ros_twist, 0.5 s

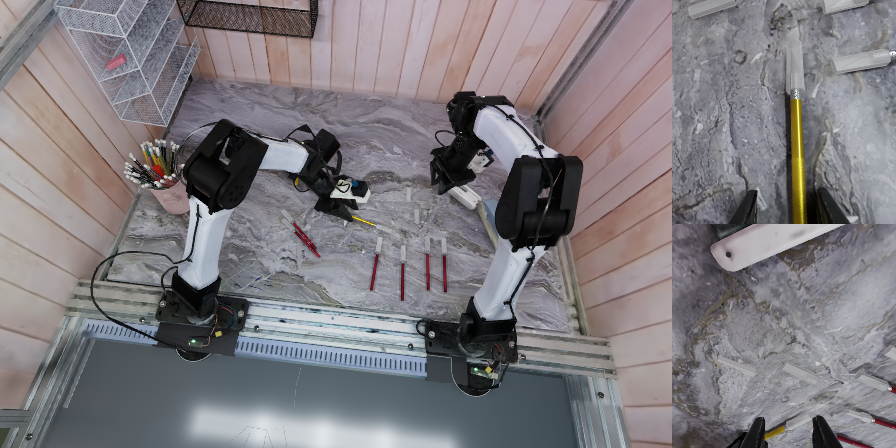R 346 -219 101, -7 13 -99, -88 -47 0, 24. L 296 -9 13, -21 -70 -69, -95 30 -1, 34. Camera -192 -1 850, 47 3 -88, 11 -99 2

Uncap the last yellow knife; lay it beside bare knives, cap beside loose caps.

right_twist: {linear: {x: 0.000, y: 0.000, z: 0.000}, angular: {x: 0.00, y: 0.00, z: 0.00}}
right_gripper: {position: 0.025}
left_twist: {linear: {x: 0.002, y: -0.002, z: 0.007}, angular: {x: -0.02, y: 0.00, z: 0.00}}
left_gripper: {position: 0.000}
